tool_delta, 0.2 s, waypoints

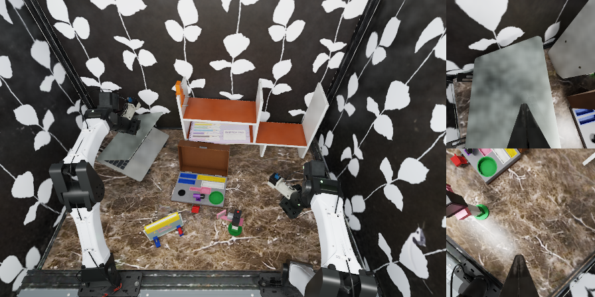R 221 730 356, -29 91 29, 71 0 70, 0. L -363 686 697, 22 76 61, 94 -1 -33, 0. Camera 882, 1 76 65, 100 -2 0

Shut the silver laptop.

R500500500500500500500 L489508513500500500500
